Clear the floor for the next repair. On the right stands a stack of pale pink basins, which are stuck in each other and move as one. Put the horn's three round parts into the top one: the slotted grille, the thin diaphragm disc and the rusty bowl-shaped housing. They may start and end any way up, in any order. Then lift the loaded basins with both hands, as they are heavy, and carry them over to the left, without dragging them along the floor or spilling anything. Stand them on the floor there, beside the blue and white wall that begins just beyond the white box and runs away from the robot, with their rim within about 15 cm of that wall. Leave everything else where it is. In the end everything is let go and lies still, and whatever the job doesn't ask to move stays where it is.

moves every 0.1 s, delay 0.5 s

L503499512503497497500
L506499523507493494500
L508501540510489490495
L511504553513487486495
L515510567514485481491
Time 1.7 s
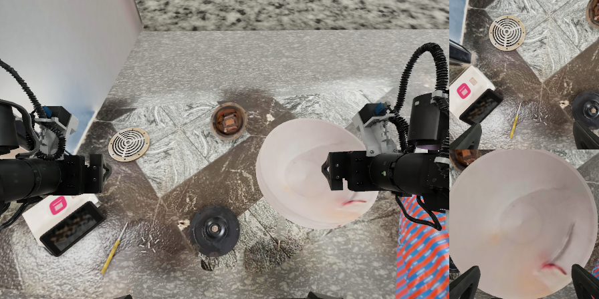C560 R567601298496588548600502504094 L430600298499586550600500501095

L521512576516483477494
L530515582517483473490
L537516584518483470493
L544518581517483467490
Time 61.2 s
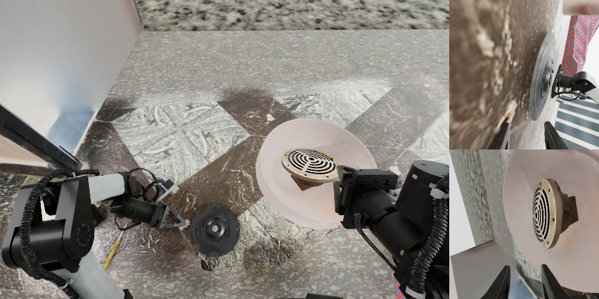C560 R560598294501562579504578438033 L471668283588544482543410491036

R548514503501455469507 L516513501502502507500
R551514498503460472509 L512513502503502506500
R550514495505463475506 L509512503503501506500
R543513491505470480507 L504510504503501506486
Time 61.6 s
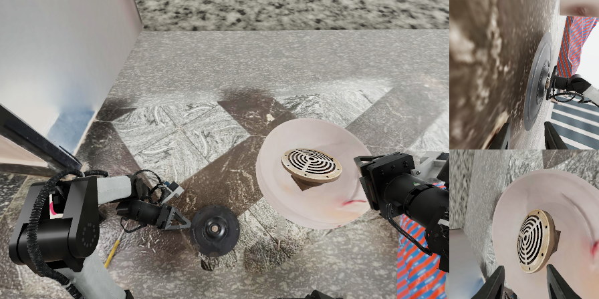C560 R574601298500569572544565438045 L476668282590540481540408495036

R538511490505475484505 L501508505503502507486
R528510491503482489500 L498503507503502506481
R522509493502487494500 L495497508503501506488
R511511497499493499500 L497487510504501503489
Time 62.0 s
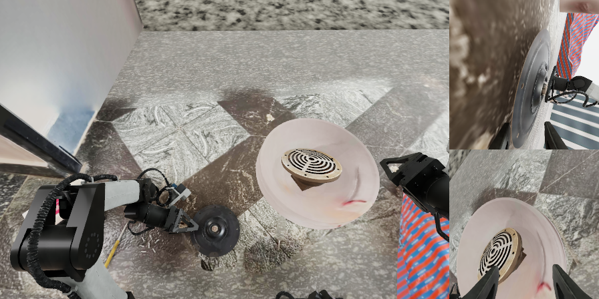C560 R594604297497569572579546459056 L481668280589540480540409495036

R504514500497498502500 L498477511504500500495
R500513501497499504500 L500475508501500496491
R501514500497500505500 L500479503498501494494
R501514499496500505500 L499478503497501492500
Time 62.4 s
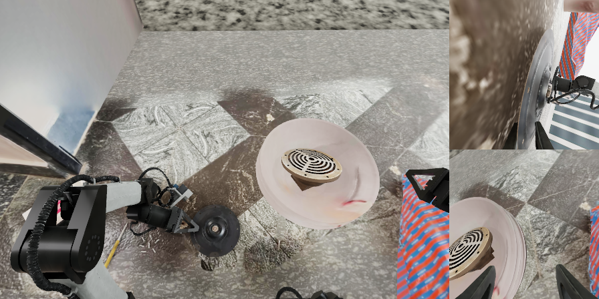C560 R608606294498566575592530477062 L481670280588542480542410494014

R501514499496500505500 L496478504497501493500
R501514498496500505500 L497492502499501495500
R501514498496500505500 L499504500500500497500
R501514499496500505500 L501507499
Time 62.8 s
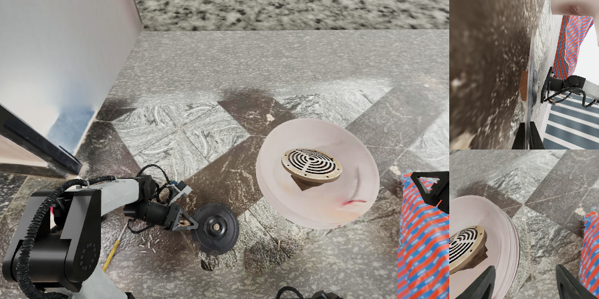C560 R610606293498565576594526479062 L482663281590538481538408494004

R501514499496500505500 L502506500
R501514498496500505500 L502504501
R501514498496500505500 L501503502
R501514499496500505500 L502503502
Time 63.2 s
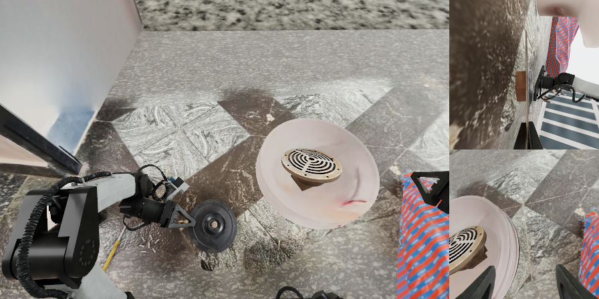C560 R610606293499565576594526479062 L481659282592534480534406493003

R501514499496500505500 L502503502
R501514499496500505500 L502503502
R501514498496500505500 L501503502
R501514498496500505500 L501503502
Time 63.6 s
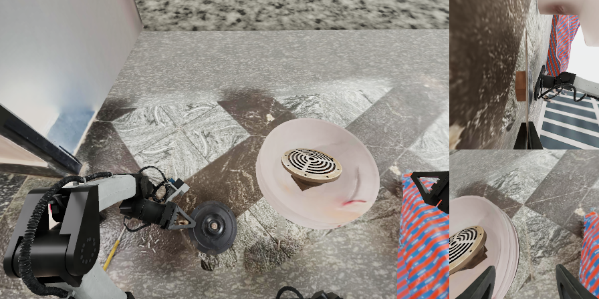C560 R610606293499565576594526479062 L481660281592534480533406493003

R501514499496500505500 L502502502
R501514499496500505500 L501501502
R501514499496500505500 L501500502
R501514499496500505500 L501500502
R501514498496500505500 L502500502
R501513498496500505500 L502500502
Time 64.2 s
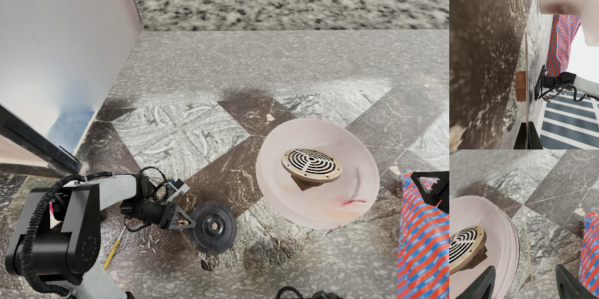C560 R610606293499565576594526479062 L481660281592534480533406493003

R500511498497500505500 L501500502
R499509498497500504500 L501500502
R498508498497500504500 L501500502
R498508498497500504500 L502500502
R499508497497500503500 L501500502
R499508497497500503500 L501500502
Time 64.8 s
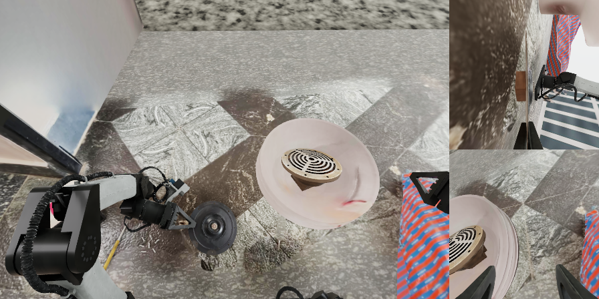C560 R610607294498565576594527479062 L481661281592534480533406493003

R499508497497500504500 L501500502
R499508497497500504500 L501500502
R499508497497500504500 L501500502
R498508498497500503500 L502500502
R498508498497500503500 L501499502
R498507497498500503500 L501498502
R499506497498500503500 L501499502
R499506497498500503500 L501499502
R498505498498500503500 L501499502
R498505498498500503500 L501499502
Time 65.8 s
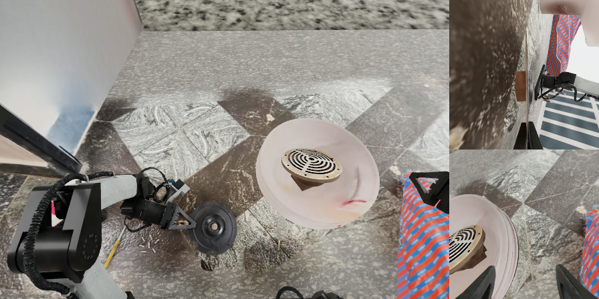C560 R610607294497566575594528479062 L481661281592534480533406494003

R498505498498500503500 L501499502
R498505498498500503500 L501499502
R498505498498500503500
R498505499
R498503499
R499501499
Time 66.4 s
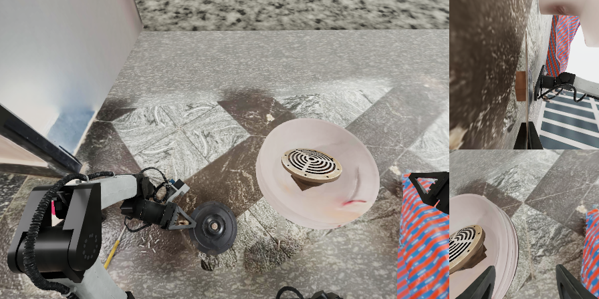C560 R610608294497566575594528479062 L481661281592533480533406494003

hold
hold
hold
hold
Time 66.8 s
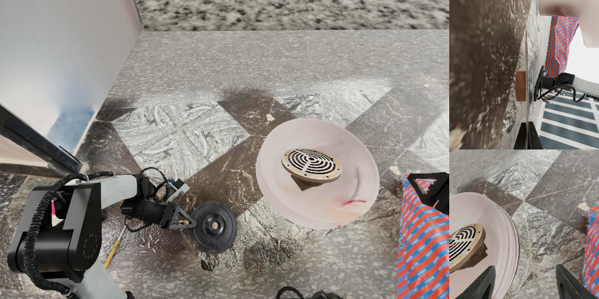C560 R610609293496567574593530479062 L481661281592533480532405494003

L500476501494501502498
L500453501488503504498
L498435500485504507498
L497426493484505511498
L497424488489504520498
L497427487494503528498
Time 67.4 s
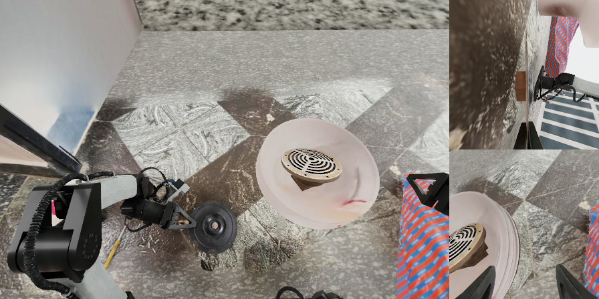C560 R610609293495567574593530479062 L481660282592533480532405494003

L502425496506494534498
L505424506516486537498
L508418512523474531498
L508414521529465524498
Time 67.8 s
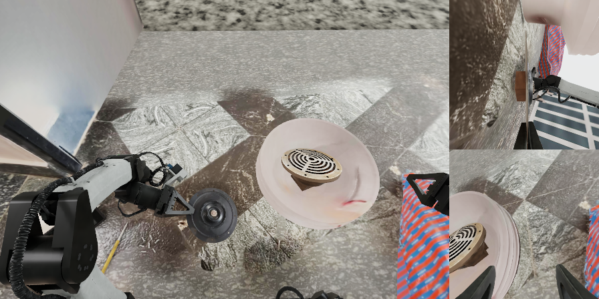C560 R610609293495567574593530479062 L481645288591536478536407497003

L509409531530455512498
L510402540530449502498
L521411560526447492498
L531420576522446485498
